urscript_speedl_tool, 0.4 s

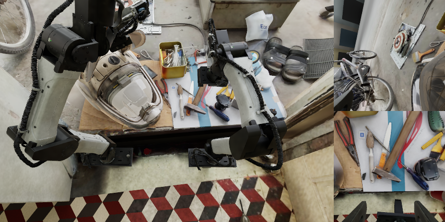R 176 617 442, -5 96 27, 100 5 3, 61. L -148 356 483, -3 36 93, 39 87 -32, 94. Camera 842, 2 89 46, 100 -2 0

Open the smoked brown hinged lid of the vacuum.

speedl(in_tool([-0.123, -0.183, 0.167, 0.06, -0.38, 0.19]), a=5) # right
rq_move(177) # right
speedl(in_tool([-0.084, -0.143, 0.081, 0.04, 0.05, 0.04]), a=5) # left
rq_move(0) # left
